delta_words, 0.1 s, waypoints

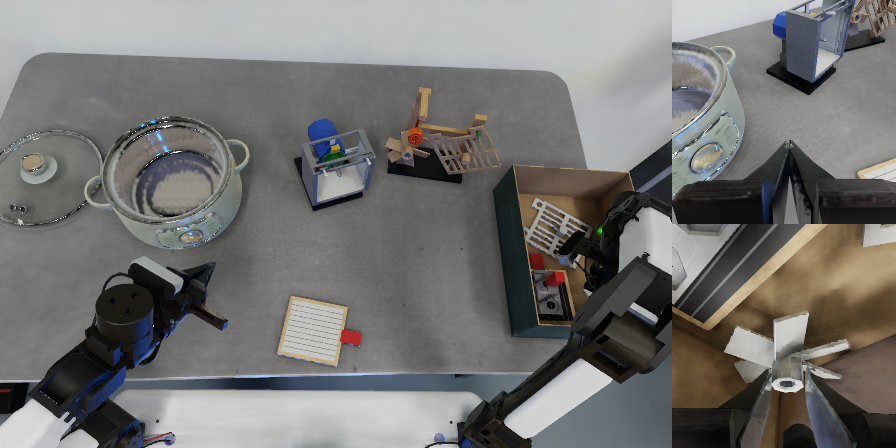R 576 798 230, 34 87 -37, 73 1 69, 23. L -162 677 235, 43 45 78, 88 0 -48, 0. Camera 852, 5 90 43, 100 -6 0

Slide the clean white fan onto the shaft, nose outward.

R left 15 up 99 away 6 cw 1 close 23 L right 0 tipaway 0
